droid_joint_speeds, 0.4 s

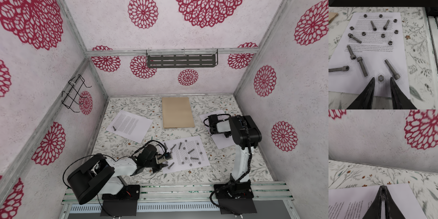R joints 5 121 57 -5 76 69, 373 -432 51, 18 -96 -21, -98 -19 0, 7. L joints -45 78 14 17 22 24, 155 62 22, 19 -71 -68, -97 -22 -4, 33. Camera -125 61 880, 63 0 -77, -1 -100 -1

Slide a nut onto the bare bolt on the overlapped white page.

[0.00, 0.00, 0.00, 0.00, 0.00, 0.00, 1.00, 0.00, 0.12, 0.05, -0.02, 0.01, 0.01, 0.64]
